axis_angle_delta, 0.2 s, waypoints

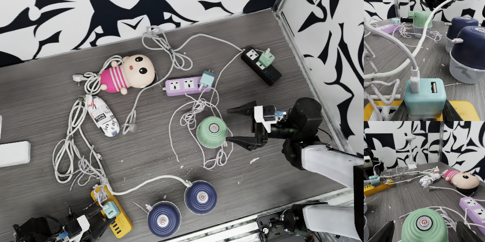R 296 -189 151, 34 94 -5, 94 -34 -2, 74. L 163 201 59, 35 -91 -20, -93 -37 4, 40. Camera 147 -4 772, 30 -9 -95, -26 -96 1

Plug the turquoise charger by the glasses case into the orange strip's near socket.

right position: 0.0 0.0 0.0; gripper: 7.6
left position: 0.2 0.2 -0.8; rotation: 0.66 -0.68 -0.33 1.4; gripper: 0.0
